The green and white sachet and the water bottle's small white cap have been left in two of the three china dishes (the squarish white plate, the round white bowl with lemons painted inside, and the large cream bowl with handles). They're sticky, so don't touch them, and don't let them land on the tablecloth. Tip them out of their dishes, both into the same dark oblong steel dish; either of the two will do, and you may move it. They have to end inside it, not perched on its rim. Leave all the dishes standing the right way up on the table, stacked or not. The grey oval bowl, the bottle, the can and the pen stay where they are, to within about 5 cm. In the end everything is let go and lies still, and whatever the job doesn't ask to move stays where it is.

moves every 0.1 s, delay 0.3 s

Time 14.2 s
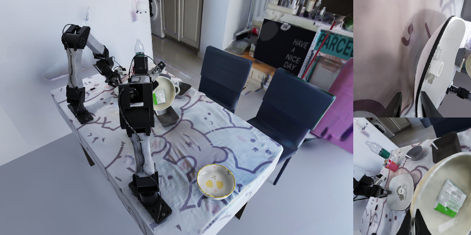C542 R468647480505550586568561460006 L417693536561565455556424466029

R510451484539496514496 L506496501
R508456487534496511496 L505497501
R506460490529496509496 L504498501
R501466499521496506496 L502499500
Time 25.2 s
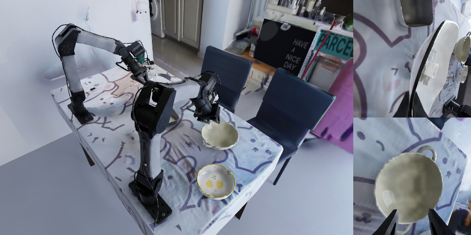C542 R543669429549587512581461457044 L464669508557576468556436447005

R496504497500499503500 L515490509506499492495
R497502497 L512492507504500494495
R499499498 L509494504503500495495
R499499498 L506495502502500497495
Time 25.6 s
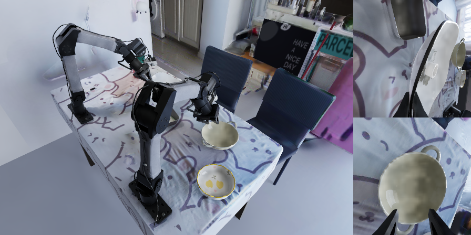C542 R542670429546588514583464457044 L468666511562574472553435446005

R499499498 L503497501
hold
hold
hold
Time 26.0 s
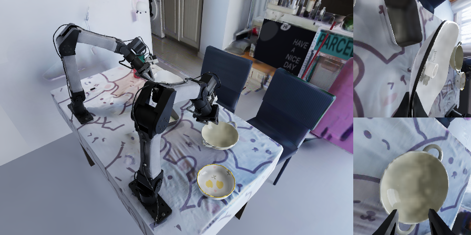C542 R541671429545588515583465457044 L471665512565572475551435444005

hold
L492503497504499505495
L484506494507498511495
L481503491513497514495
L477498489517495516495
L481486491522495513495
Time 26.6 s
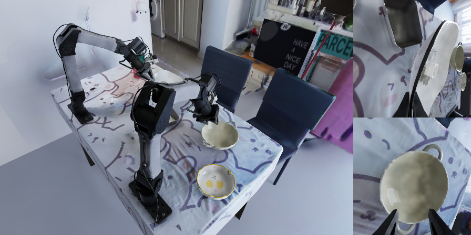C542 R541671429545588515583465457044 L471665512564574477552437442005

L486475496526494508495
L489469500528493505495
L489469502529491505495
L488470501529491506495
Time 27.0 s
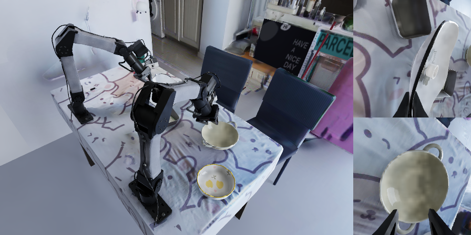C542 R541671429545588514583465458044 L469667506554583489558453434005

L487471501530490506495
L486471501530490506495
L485471503532489506495
L485472503533488506495
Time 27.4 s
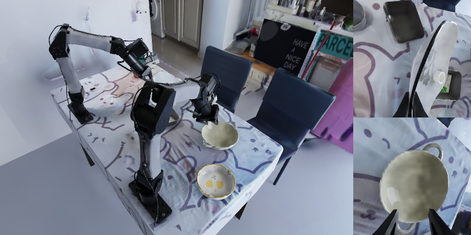C542 R541671429544588514583465458044 L471659499552585511558474423005

L487474504534488507495
L487477504535488507495
L487481504537488509495
L486483503538488509495
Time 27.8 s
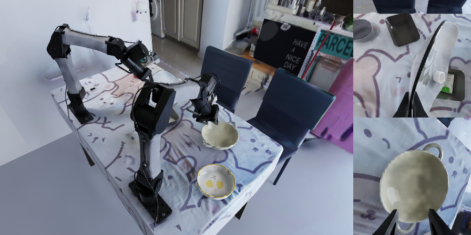C542 R541671429544588514583465458044 L471651490551581530558494419005

L486481502539489508495
L486481506535490506495
L486481510531491505495
L487483520524491503495
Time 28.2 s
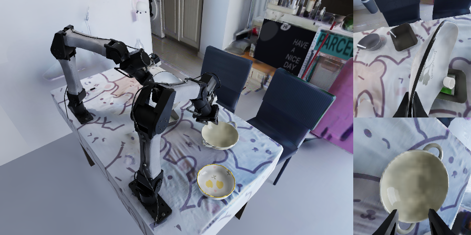C542 R541671429544588514583465458044 L473648480548574548558515420005

L488485525520491501495
L487487528518492500495
L487488528517492501495
L487488527517492501495
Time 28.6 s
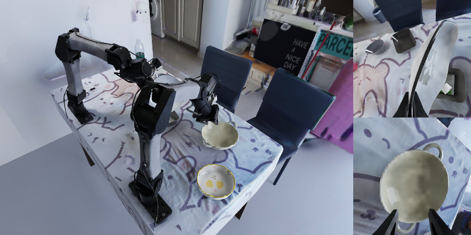C542 R541671429544588514583465458044 L474647476547569555558523422005

L487488527517492501495
L487488526517493501495
L487488527517492501495
L487489525516493502495
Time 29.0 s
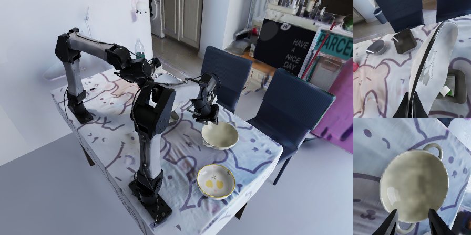C542 R541671429545588514583465458044 L474647476547569555558523422005

L488490522515494502495
L490491519513495501495
L493492515511496500495
L495493512509497499495
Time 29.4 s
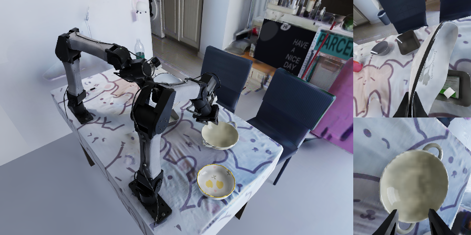C542 R541671429545588514583465458044 L473646478545567560559528424005

L497494509507498499495
L498495507505498499495
L499495504
L500497502
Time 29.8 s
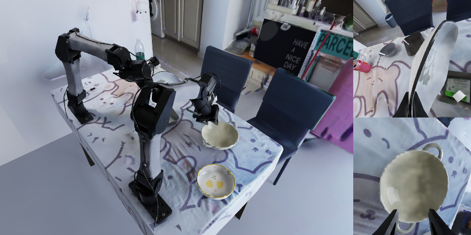C542 R541671429545588514583465458044 L471645481543563565561533428005

hold
hold
hold
hold
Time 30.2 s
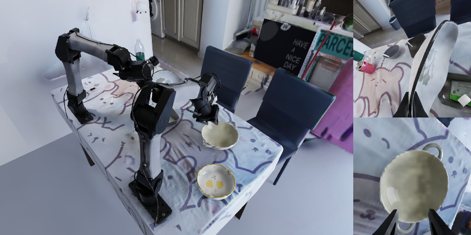C542 R541671429545588514583465458044 L471644482543560568562535430005

L501499495494502501495
L501499491489505502495
L507495492477508498495
L512489493467511494495
L513488505459512489495
L514489511455513485495
L513500513454515483495
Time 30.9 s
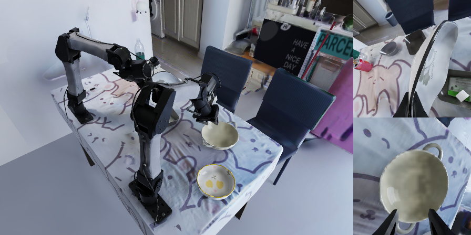C542 R541671429545588514583465458044 L471646483541569559560528425005

L516508509453518483495
L519513501453521482495
L523509494452522479495
L525505489452522476495
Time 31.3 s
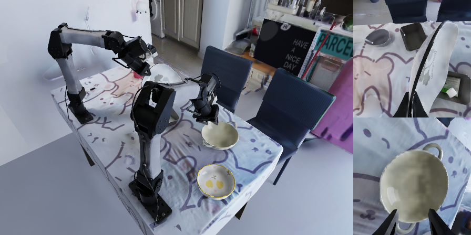C542 R541671429545588514583465458044 L467647498545583533565494425005

L525500488452521474495
L522500488455519473495
L517506489458518474495
L499511491464515475495
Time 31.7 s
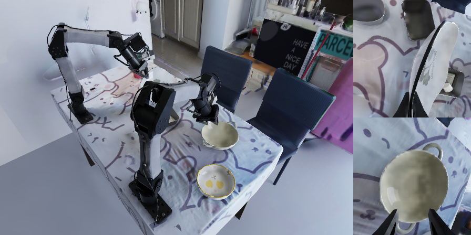C542 R541671429545588514583465458044 L463658508549587499566462435005

L484512493470511475495
L468508496476507474495
L461502499480505472495
L456490498482502470495
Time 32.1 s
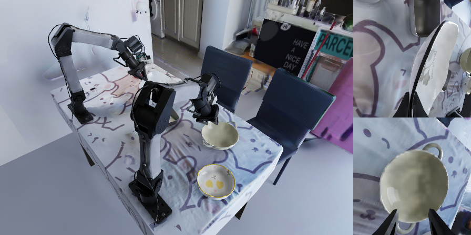C542 R541671429545588514583465458044 L457670515555580477567441455005

L455484498483500469495
L456486500485498470495
L456490502486496472495
L467497499488497474495
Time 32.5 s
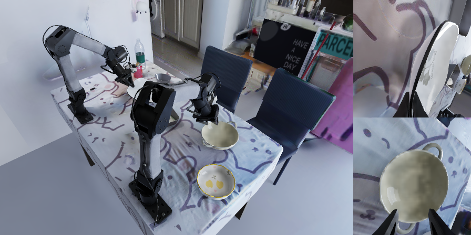C542 R541671429545588514583465458044 L434681523561575475571434476005

L480503496489499475495
L500506492493503476495
L511506493497504478495
L513506492499504483495
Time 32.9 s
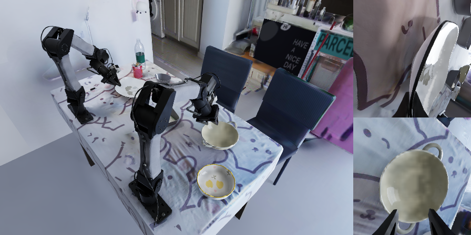C542 R541671429545588514583465458044 L414687532567572483571431489005

L512509491499504486495
L509509491499504489495
L507510492499504492495
L507507491498504493495
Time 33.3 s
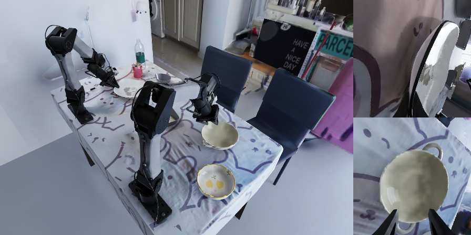C542 R541671429545588514583465458044 L414690532572567482566425489005

L506505490497504494495
L506504490497504494495
L506505490497504494495
L506505490497504494495
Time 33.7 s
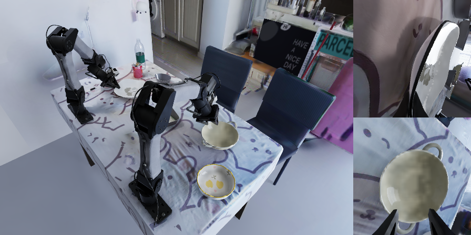C542 R541671429545588514583465458044 L415690532574565482564424489005

L506505490497504494495
L506504490497504494495
L505504490498504495495
L503502491499503496495
L502501492499503497495
L501500493499502498495
L501501493
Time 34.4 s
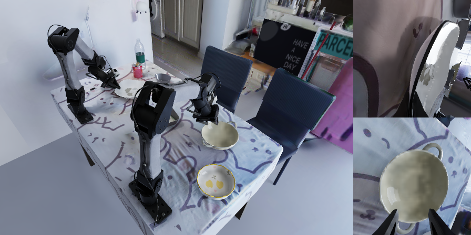C542 R541671429545588514583465458044 L416691532576563481562422489005

L500501493
L500501493497501500495
L500501494497500500495
L500501494497500500495
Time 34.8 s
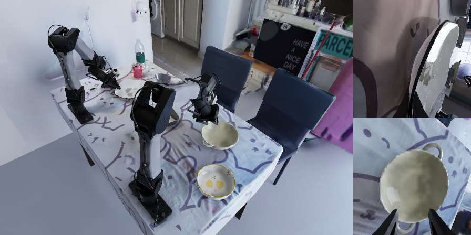C542 R541671429545588514583465458044 L416691532576562481561421487005

L500501494497500500495
L500501494497500501495
L499501494497500501495
L499501494497500501495
L499501495497500501495
L500501495497500501495
L500501496497500501495
L499501496497500501495
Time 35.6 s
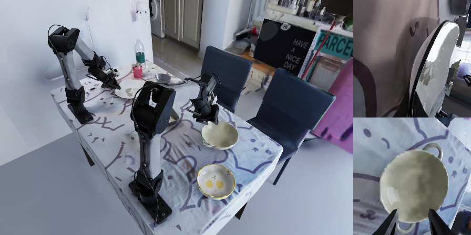C542 R541671429545588514583465458044 L416691532576561480560421487005

L500501496497500501495
L500501496497500501495
L500500496497500500495
L500500496
L500500496
L499500496
L499500497
L500500498
hold
L500500499499500501539
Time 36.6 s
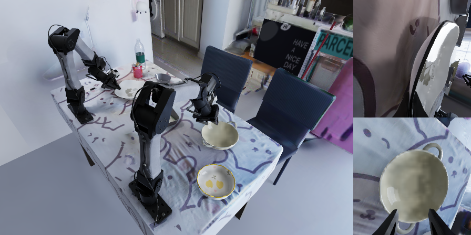C542 R541671429545588514583465458044 L416691531577561479560421488005

L500500500499500501539
L501498501500500499526
L501497505
L497496502500500500500
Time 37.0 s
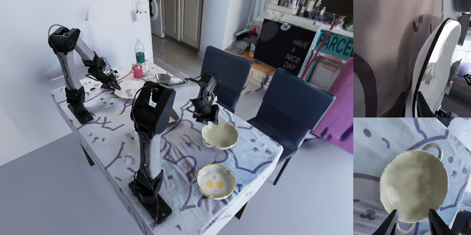C542 R541671429545588514583465458044 L416692529575562477561421489042

L494494500499500501500
L488488501
L484482503
L478472508
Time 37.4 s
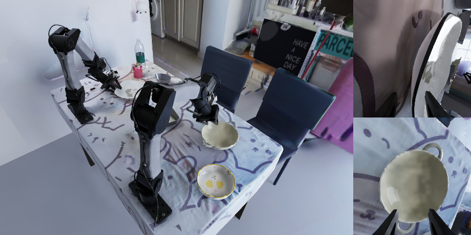C542 R541671429545588514583465458044 L415692528575562476561421488043

L477462514503498497500
L481452519505498496500
L485446518506498495500
L492449515507498495500
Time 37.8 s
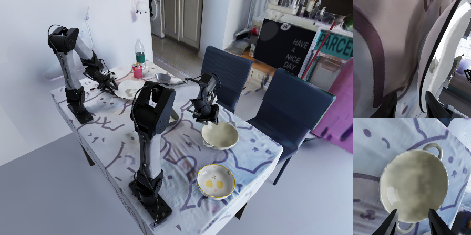C542 R541671429545588514583465458044 L409690526572563471565424493043

L496455514507497495500
L500469513506497495500
L502479515507496495500
L502484516507496495500
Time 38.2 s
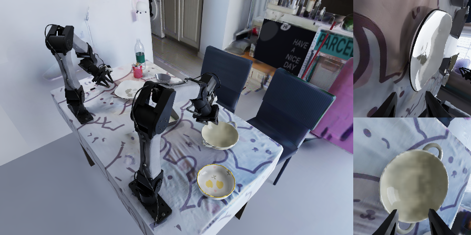C542 R541671429545588514583465458044 L405681529572564472564424491043

L502484516507496496500
L502484516507496496500
L502484516507496495500
L502484517507496495500
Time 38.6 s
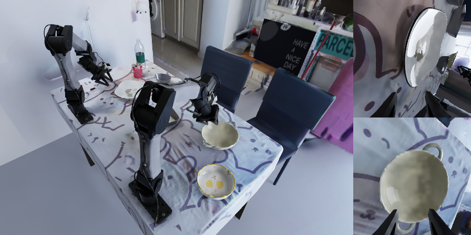C542 R541671429545588514583465458044 L405679528572563471564424491043

L502484516507496495500
L502485515507496495500
L503487511505496496500
L503491507503497496500
L503495505501498497500
L502498504
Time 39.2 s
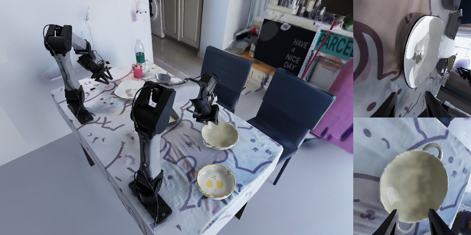C542 R541671429545588514583465458044 L404676531574563476563423489043

L501500503
L500501502
L500502501
L499502501
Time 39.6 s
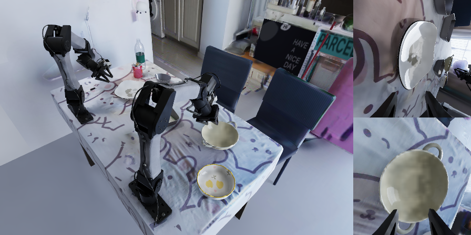C542 R541671429545588514583465458044 L405674532576561478561421489043

L499502501
L499502501
L500502501
L500502501
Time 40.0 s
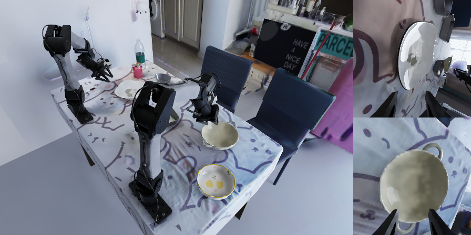C542 R541671429545588514583465458044 L405674532576561478561421489043

L500502501
L500502500
hold
hold
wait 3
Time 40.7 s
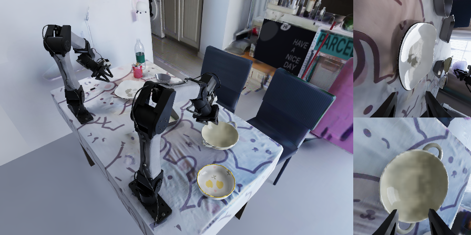C542 R541671429545588514583465458044 L405674533576562478561421489043

hold
hold
hold
hold
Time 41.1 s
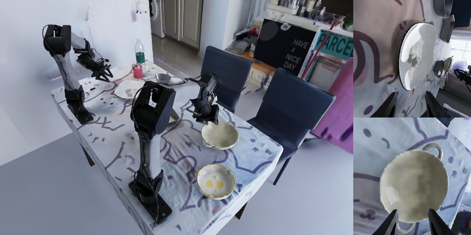C542 R541671429545588514583465458044 L405674533576561478561421489043

hold
hold
hold
hold
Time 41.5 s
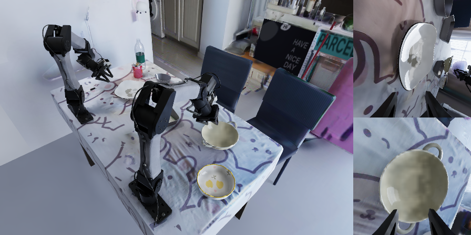C542 R541671429545588514583465458044 L405674533576561478561421489043

done
